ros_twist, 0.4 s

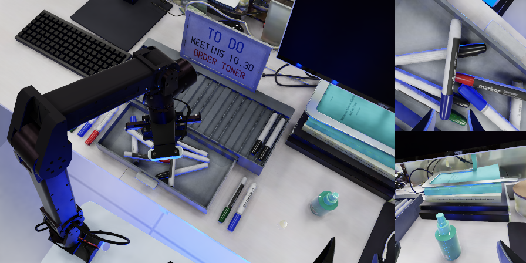R 241 -256 164, 98 19 -8, 18 -97 -17, 88. L 288 202 99, -20 -15 -97, -58 82 -1, 29. Camera 25 -26 867, 38 21 -90, 48 -88 0

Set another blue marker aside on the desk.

right_twist: {linear: {x: 0.000, y: 0.000, z: 0.000}, angular: {x: 0.00, y: 0.00, z: 0.00}}
right_gripper: {position: 0.088}
left_twist: {linear: {x: 0.000, y: -0.029, z: 0.003}, angular: {x: -0.01, y: 0.01, z: -0.23}}
left_gripper: {position: 0.029}
